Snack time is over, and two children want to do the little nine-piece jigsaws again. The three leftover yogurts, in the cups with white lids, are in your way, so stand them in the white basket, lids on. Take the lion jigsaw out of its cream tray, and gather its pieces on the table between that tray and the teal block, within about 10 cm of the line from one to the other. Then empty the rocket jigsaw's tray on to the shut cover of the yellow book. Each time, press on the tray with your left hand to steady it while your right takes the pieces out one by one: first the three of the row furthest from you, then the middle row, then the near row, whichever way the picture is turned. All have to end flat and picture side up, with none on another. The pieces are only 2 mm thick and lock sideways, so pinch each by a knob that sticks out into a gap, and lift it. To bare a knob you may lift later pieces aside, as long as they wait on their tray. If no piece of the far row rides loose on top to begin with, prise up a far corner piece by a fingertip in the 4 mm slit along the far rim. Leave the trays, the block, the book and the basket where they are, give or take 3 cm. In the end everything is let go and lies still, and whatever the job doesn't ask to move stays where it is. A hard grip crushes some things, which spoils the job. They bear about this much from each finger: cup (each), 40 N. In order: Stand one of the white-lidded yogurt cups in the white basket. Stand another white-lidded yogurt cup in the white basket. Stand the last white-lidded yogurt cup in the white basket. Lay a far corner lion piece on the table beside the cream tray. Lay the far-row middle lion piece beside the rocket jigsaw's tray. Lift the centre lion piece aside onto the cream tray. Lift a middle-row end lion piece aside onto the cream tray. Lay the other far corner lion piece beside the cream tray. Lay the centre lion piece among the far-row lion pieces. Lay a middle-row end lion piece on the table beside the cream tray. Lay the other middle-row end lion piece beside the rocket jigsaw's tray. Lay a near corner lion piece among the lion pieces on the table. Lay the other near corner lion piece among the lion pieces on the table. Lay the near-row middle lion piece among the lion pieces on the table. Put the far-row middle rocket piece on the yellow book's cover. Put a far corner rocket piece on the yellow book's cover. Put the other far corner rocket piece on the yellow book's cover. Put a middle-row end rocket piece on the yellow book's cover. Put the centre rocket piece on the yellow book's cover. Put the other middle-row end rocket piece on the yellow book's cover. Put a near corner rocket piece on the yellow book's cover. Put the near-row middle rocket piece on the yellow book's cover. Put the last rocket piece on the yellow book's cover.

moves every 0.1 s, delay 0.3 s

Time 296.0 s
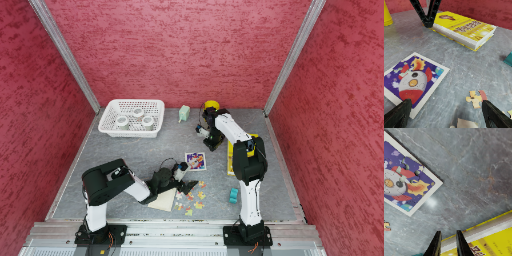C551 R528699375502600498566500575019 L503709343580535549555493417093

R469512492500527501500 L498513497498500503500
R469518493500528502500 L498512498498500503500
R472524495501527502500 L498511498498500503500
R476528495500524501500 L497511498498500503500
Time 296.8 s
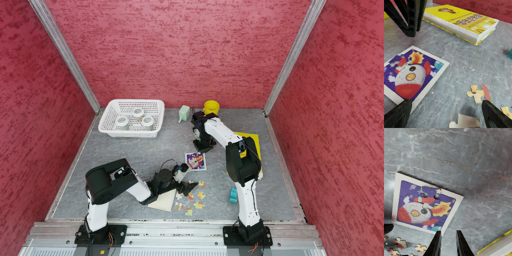C551 R514705371500600497591501541019 L502712342579538548555493417093

R489515497501506500500 L495514496497500505500
R491515496501505500500 L495514496497500505500
R492515496501504500500 L495514496497500505500
R492515496501503499500 L495516496496500506500
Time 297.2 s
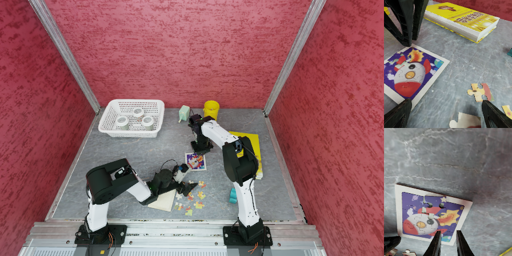C551 R511708371499600499595502532019 L502713342578540548555493417093

R492513496 L494516496496500506500
R493511497 L494516496496500506500
R496509497 L494516495496500506500
R498509497 L494516495496500506500
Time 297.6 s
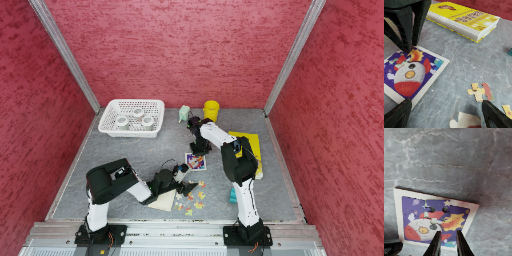C551 R510710370498600499596502529019 L502713342578540548555493417093

R498508497 L494516495496500506500
R498508497 L494516495496500506500
R498506498 L494516495496500505500
R498504499 L494515495496500505500
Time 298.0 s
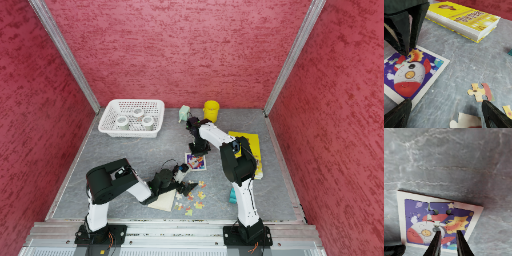C551 R509711370498600499596502529019 L502713342578540548555493417093

L494515495496500505500
L494515495496500505500
L494514495497500505500
L495513496497500504500
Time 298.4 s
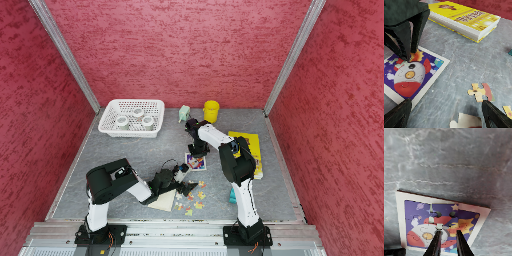C551 R508713369498600499596502528019 L502714342578540548555493417093

L495512496497500504500
L495512496497500504500
L495511496497500504500
L495511497497500503500
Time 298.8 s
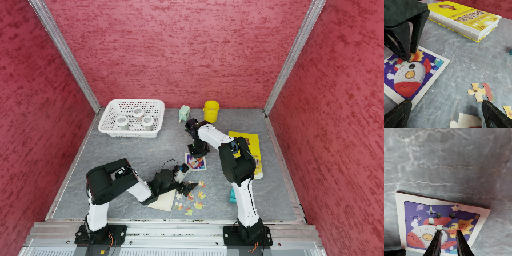C551 R508713370499600499596501528019 L502714342578540548555493417093

L495511497497500503500
L495511497497500503500
L495511497497500503500
L495510496497500503500
L495510496497500503500
L496510496497500503500
L495510497497500503500
L495510497497500503500
L495510497497500503500
R498503498499500500500 L495511496497500503500
R496507496498499499500 L495510497497500503500
R497509495497499499500 L495510497497500503500
R498510496497499499500 L495510497497500503500
R500506499 L496510496497500503500
R500504500 L496510496497500503500
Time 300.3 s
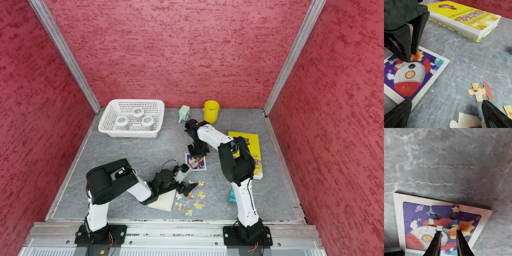C551 R508714369500600498596501529019 L502714342578540548555493417093

R500504500 L495510496497500503500
R500504500 L495510497497500503500
R500504500 L495510497497500503500
R500504500 L495510497497500503500
R500504500499500500495 L495510497497500503500
R500503500499500500495 L495510496497500503500
R500503500499500500492 L496510496497500503500
R501503500499500500493 L496510496497500503500
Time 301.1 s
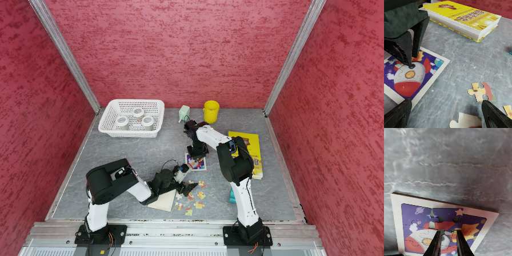C551 R507715369500600497596501529017 L502714342578540548555493417093

R501503500500500500495 L495510497497500503500
R501502500500500499495 L495510497497500503500
R502502499500500499495 L495510497497500503500
R502502499499500499495 L495510497497500503500
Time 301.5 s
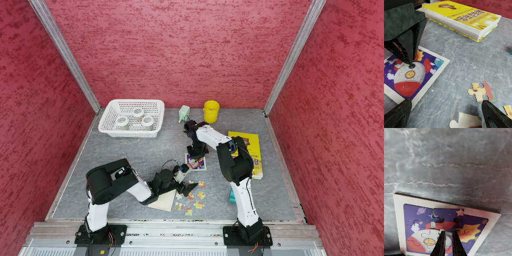C551 R507715369499600497596502529008 L502714342578540548555494417093

R502498500500500499505 L496510497497500503500
R501495500 L496510496497500503500
R501489501 L496510496497500503500
R501482501 L496510497497500503500
R501483501 L495510497497500503500
R501483501 L495510497497500502500
R501484501 L496510497497500502500
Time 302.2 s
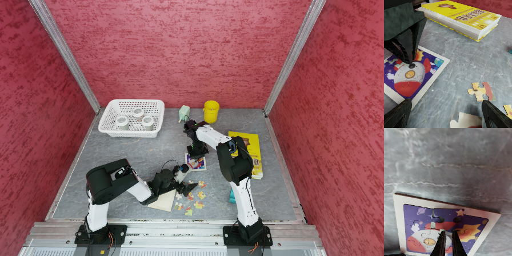C551 R507715369500600496596501529008 L502714342578541548555494417093

R500484502 L496510497497500502500
R500484502 L496510496497500502500
R500484502 L496510497497500502500
R500485503 L496510496497500503500
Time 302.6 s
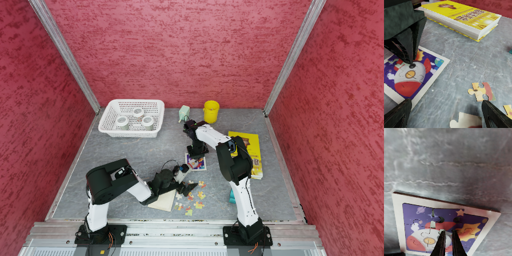C551 R507715368500600495596501529008 L502714342578540548555494417093

R499487503 L496510497497500503500
R499488503 L496510497497500503500
R498490502 L495510497497500502500
R498490503 L495510497497500503500
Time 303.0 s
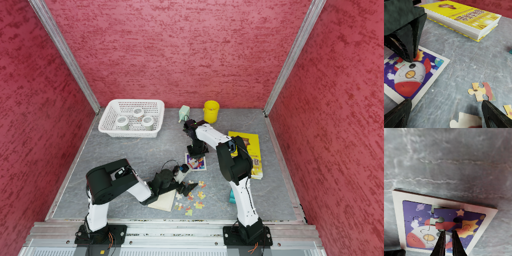C551 R508714368501600495596500529008 L502714342578540548555494417093

R498491503 L496510497497500503500
R499495502 L496510496497500502500
L496510496497500503500
L496510497497500503500
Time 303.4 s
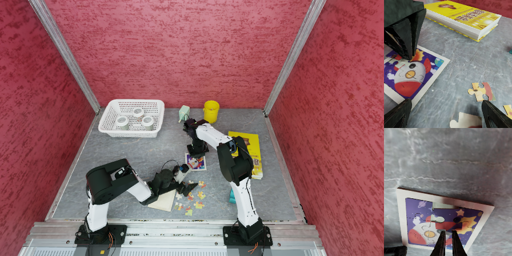C551 R507711369500600497596501529008 L502714342578540548555494417093

R500502499 L495510497497500503500
L495510497497500503500
L495510497497500503500
L496510497497500503500
L496510497497500503500
L496510497497500503500
L495510497497500502500
L495510497497500503500
R515490496499496500500 L496510497497500503500
R530478492499491500500 L496510496497500503500
R542478489500488500500 L496510496497500502500
R549483489500486500500 L496510497497500502500
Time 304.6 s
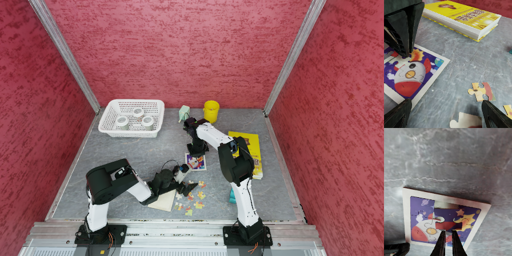C551 R507710369500600497595501530008 L502714342578540548555494417093

R550494487499485499500 L495510497497500502500
R533502491499487499500 L495510497497500503500
R531504493499486500500 L496510497497500503500
R534502494500485500500 L496510496497500503500
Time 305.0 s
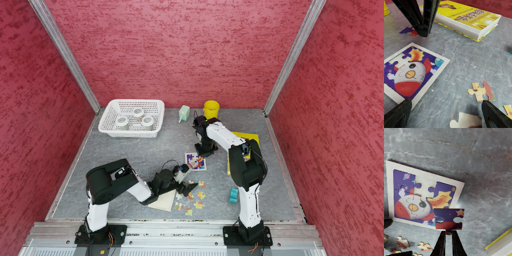C551 R521704365500600498592501539008 L502714342578540548555494417093

R541500492501484500500 L496510497497500503500
R533499495501488501500 L495510497497500503500
R532499495502487501500 L495510497497500503500
R533500494501485501500 L496510497497500503500
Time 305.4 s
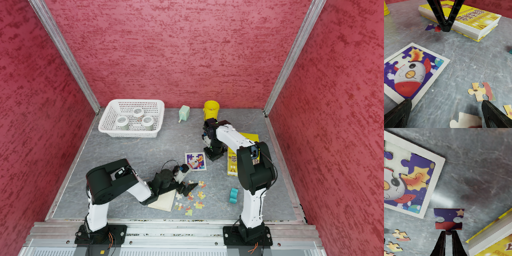C551 R532705361501600496587501550008 L502714342578540548555494417093

R540502491500483500500 L496510497497500502500
R531501494500487500500 L496510497497500503500
R531501494501486500500 L496510497497500503500
R532501493500485501500 L496510496497500503500
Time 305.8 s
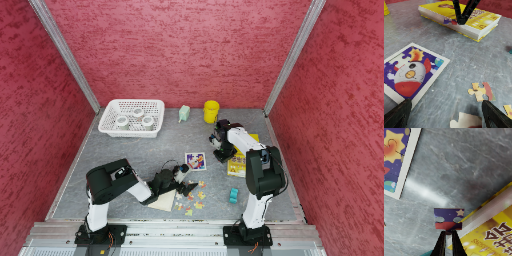C551 R544704359501600497581501559008 L502714342578540548555494417093

R534501491500485501500 L495510497497500503500
R532500493500487501500 L495510497497500503500
R523506494500488501500 L495510497497500503500
R517510495500489501500 L496510497497500503500
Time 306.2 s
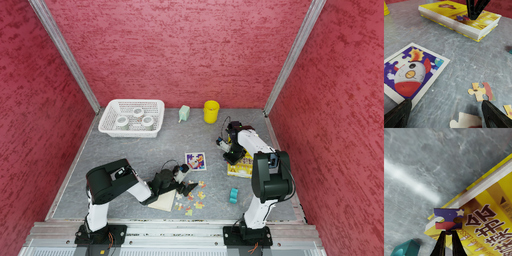C551 R555704357502600498574500567008 L502714342578540548555494417093

R514512496499492501500 L496510497497500503500
R509508498500494501500 L496510497497500502500
R505504501500496501500 L496510497497500502500
R502504500 L496510497497500503500
